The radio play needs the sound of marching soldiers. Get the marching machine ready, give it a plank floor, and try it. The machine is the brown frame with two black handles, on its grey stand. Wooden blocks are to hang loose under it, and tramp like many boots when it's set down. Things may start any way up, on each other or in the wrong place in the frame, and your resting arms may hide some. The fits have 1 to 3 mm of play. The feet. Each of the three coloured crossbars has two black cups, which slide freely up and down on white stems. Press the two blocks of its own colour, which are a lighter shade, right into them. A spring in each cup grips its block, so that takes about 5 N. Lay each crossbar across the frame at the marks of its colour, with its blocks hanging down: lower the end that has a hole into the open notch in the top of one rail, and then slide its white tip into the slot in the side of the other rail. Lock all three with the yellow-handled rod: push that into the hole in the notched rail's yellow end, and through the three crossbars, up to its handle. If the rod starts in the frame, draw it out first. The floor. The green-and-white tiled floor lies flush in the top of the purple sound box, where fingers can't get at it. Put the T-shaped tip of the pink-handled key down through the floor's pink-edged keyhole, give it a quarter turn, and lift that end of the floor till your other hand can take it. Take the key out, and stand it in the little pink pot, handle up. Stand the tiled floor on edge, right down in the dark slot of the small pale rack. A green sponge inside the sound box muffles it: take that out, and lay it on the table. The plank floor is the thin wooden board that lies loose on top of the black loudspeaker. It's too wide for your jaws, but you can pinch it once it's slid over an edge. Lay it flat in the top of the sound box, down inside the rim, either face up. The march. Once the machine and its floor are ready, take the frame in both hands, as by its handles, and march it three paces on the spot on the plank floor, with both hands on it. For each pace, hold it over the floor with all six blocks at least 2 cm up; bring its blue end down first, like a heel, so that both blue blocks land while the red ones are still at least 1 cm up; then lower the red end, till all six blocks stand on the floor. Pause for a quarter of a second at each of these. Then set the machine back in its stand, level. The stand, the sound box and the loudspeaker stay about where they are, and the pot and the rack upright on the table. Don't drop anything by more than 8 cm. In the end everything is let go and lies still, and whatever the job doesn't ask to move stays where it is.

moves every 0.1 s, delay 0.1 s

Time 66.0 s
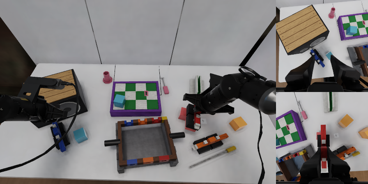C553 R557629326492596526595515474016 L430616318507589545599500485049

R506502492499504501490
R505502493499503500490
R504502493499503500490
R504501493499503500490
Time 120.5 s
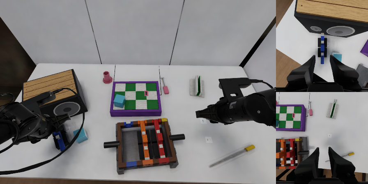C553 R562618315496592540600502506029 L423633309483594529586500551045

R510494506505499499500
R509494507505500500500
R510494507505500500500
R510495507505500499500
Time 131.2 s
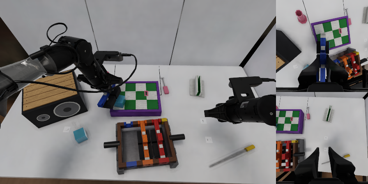C553 R569616316497589546600500506029 L474619344521596516595483474016

L508509502
L500512501
L498515502
L498518502
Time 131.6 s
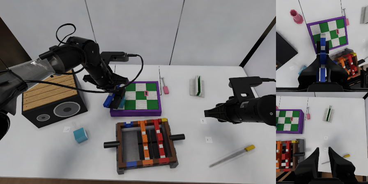C553 R569616316497589546600500506029 L477620344522597515595483474016

L498522502
L499519502
L499515501
L501511499
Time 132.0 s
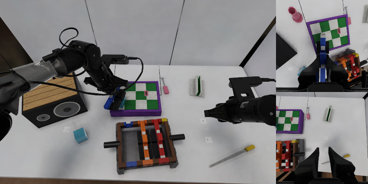C553 R569616316497589546600500506029 L477624343521597514595483475016

L502510496
L503509495
L503507495
L501505497
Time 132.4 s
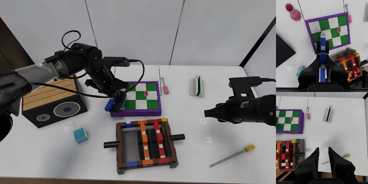C553 R569616316497589546600500506029 L478625342521597513595483475016

L500504499
L499505499504499503490
L500507499508499505490
L502511496514499509490
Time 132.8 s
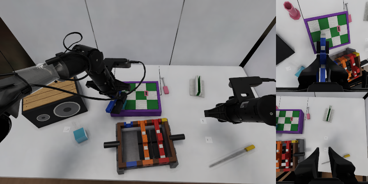C553 R569616316497589546600500506029 L479626341520597515595484475016

L503515495519499512490
L501517499515499509490
L499518503509499504490
L494524499501499503490
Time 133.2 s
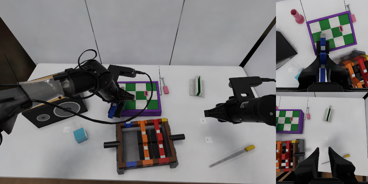C553 R569616316497589546600500506029 L480630339510595530596498473016

L491529495496498504490
L490526495496498504490
L488528492494498505490
L486532488492498507490
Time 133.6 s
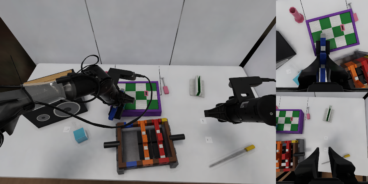C553 R569616316497589546600500506029 L480632338510595531596498474016

L485535485490498507490
L484534483489497508490
L484533483489497508490
L483535482489497508490
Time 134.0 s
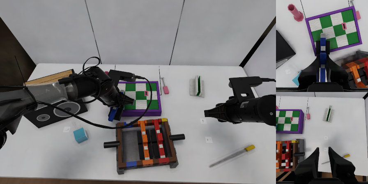C553 R569616316497589546600500506029 L479634338509595530597499474016

L481537481488497509490
L481539479487497509490
L480541477486497510490
L480542476486497510490
L480541476486497510490
L480541477486497510490
L480541477486497510490
L480541476486497510490
L480541476486497510490
L480541476486497510490
L480541477486497510490
L480541477486497510490
L487519486493499505490
L495497495500500500490
L491483495500502500490
L488471496500503500490
L478472491498506501490
L468478486497507502490
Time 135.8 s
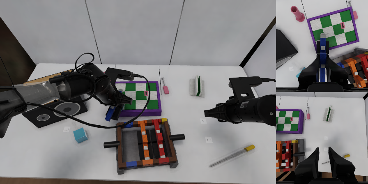C553 R569616316497589546600500506029 L478630336510595529596498472016

L465486484496507502490
L463494480496509502490
L462498478495511501490
L460499476495513501490
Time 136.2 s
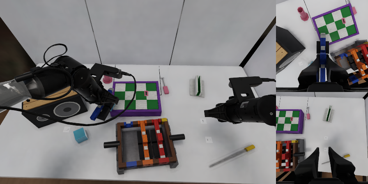C553 R569616316497589546600500506029 L467622332512596525593498463016

L471500482497510500490
L472502482497512499490
L469502480498515498490
L473503481498514498490
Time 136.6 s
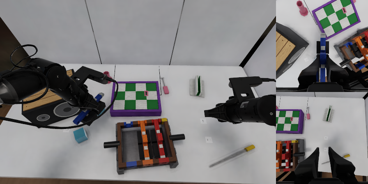C553 R569616316497589546600500506029 L456621326517597520587495451016

L474506483498517497490
L474508485498519495490
L474512489499522493490
L475515492500523492490
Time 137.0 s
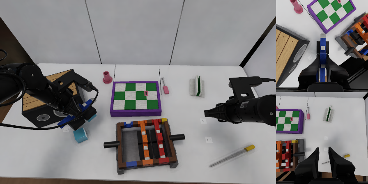C553 R569616316497589546600500506029 L447621322525596515575490435016

L477519501502522490490
L480522506501520489490
L486520506500514491490
L490517506500510492490
